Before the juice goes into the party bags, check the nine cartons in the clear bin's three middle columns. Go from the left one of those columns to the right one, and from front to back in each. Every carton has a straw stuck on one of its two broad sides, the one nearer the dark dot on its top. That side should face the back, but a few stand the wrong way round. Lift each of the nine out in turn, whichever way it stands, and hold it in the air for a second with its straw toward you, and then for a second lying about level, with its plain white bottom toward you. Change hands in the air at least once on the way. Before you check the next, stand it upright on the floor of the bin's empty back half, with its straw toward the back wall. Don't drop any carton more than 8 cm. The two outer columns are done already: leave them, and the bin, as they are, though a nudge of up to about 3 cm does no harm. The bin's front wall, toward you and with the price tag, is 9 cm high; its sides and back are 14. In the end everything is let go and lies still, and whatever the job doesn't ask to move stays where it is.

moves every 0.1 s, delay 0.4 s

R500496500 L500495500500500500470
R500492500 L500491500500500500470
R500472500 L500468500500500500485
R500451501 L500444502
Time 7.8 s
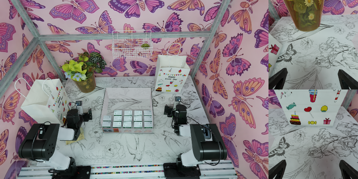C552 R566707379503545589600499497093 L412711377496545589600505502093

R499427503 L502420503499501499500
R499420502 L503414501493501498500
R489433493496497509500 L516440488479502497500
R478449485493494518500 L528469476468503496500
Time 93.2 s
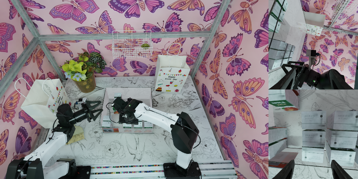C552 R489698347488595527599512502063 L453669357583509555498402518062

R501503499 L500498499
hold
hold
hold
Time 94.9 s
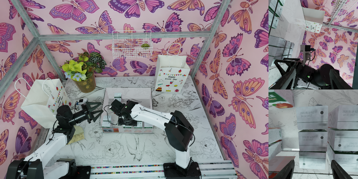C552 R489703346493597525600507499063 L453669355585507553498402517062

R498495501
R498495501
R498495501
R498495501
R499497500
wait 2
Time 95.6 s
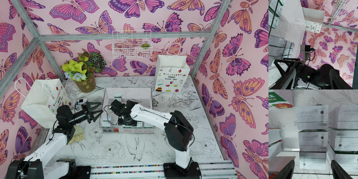C552 R488703346493597525600508499063 L453669355585507553498402517062

hold
hold
hold
R499501500
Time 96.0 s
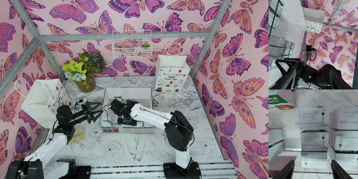C552 R488702347493596525600508499063 L453669355585508553498402517062

R499503500
R500510499498500498500
R501518499497500496500
R501525498496500494500
R499528498495500493500
R498520499497500495500
R497512500498500497500
R499505500
R499502500
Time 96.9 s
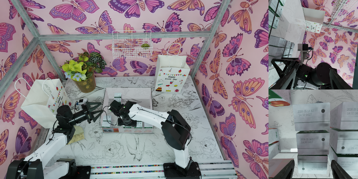C552 R489707346497597522600504498063 L453669355585508553498402517062

R501503499
R502504499
R502504498
R502504499
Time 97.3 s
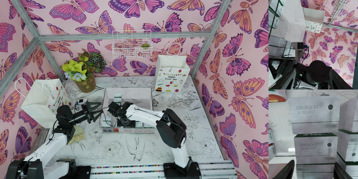C552 R487710346499598521600501498063 L453669355585508553498402517062

R502504499
R502503499
R501502499
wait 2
R501501499500500500493 L500500500500500500530
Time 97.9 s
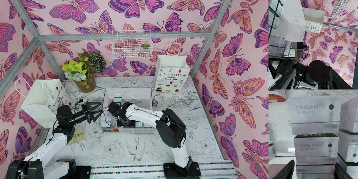C552 R487711346500598520600501498063 L453669355585508553498402517062

R501501500500500500493 L500500500500500500530
R501501500500500500486 L500500500500500500516
R500501500500500500486
R499497500500500501486
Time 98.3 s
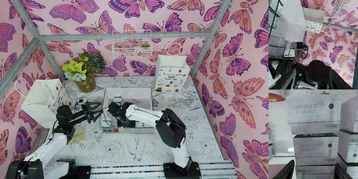C552 R488711346500598520600500498062 L453669355585508553498402517069

R499493500500500501486
R498474500500500501493
R498454500500500501493
R498430501501500502493
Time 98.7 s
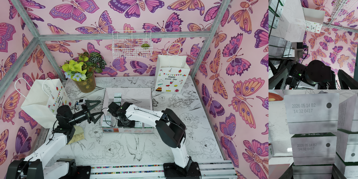C552 R488711346501598520600499498050 L453669355585508553498402517092

R499416500
R504421497500500503490
R509431496500501504490 L501500500
R511455497500502515490 L505500500
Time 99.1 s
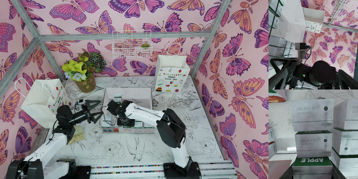C552 R487705347501598520600499498050 L453669355585508553498402517092

R511469499500502527490 L508500500
R506472504502503545490 L512500500
R496463514506504559490 L514499501
R481455521508502570490 L513499502
